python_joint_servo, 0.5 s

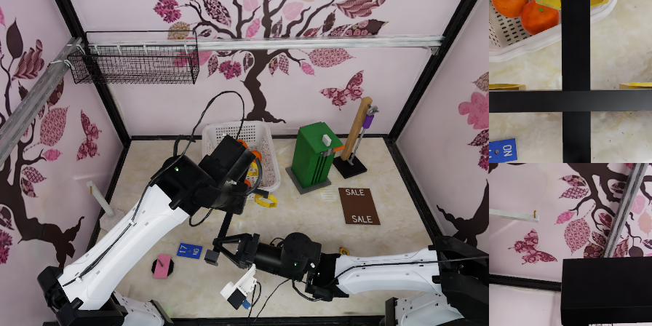R joints 72 85 41 44 0 -100, 142 133 265, 32 95 0, -17 5 98, 8. L joints -46 81 98 -78 -13 -24, 238 106 316, 50 -18 -84, -33 -95 1, 45. Camera -139 77 873, 65 -1 -76, -2 -100 -1
right.servo_j([1.248, 1.485, 0.722, 0.769, 0.008, -1.744])
right.gripper.move(0.008)
left.servo_j([-0.805, 1.407, 1.715, -1.358, -0.231, -0.417])
left.gripper.move(0.045)

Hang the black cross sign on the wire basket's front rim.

right.servo_j([1.232, 1.423, 0.726, 0.708, 0.027, -1.502])
right.gripper.move(0.000)
left.servo_j([-0.716, 1.217, 1.677, -1.294, -0.158, -0.211])
left.gripper.move(0.046)
